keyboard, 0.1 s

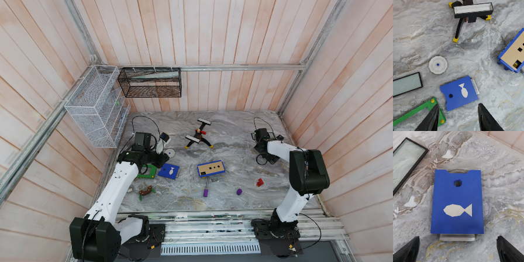R 420 838 508, 51 80 33, 56 -2 -83, 91. L -164 703 412, 34 79 50, 83 0 -56, 47. Camera 880, 0 78 63, 100 0 0

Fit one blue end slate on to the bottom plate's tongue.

R> d4 f4 w2 L> x1
